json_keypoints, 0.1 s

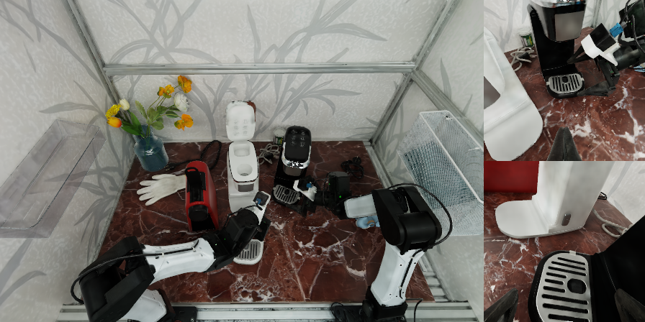R 407 -130 56, 44 80 -42, 90 -36 26, 95. L 283 -2 149, 76 -52 -39, -57 -82 -1, 0. Camera -108 63 861, 65 1 -76, 0 -100 -1
{"right": {"points": [354.5, -226.0, 105.8, 355.2, -109.6, 41.0, 458.8, -150.8, 70.9]}, "left": {"points": [191.6, 59.8, 196.4, 277.3, -10.4, 149.2, 288.6, 6.1, 149.4]}}

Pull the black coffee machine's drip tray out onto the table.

{"right": {"points": [354.0, -223.4, 86.7, 355.5, -108.2, 19.6, 459.5, -150.9, 49.6]}, "left": {"points": [191.5, 59.7, 196.3, 277.4, -10.4, 149.3, 288.6, 6.1, 149.5]}}
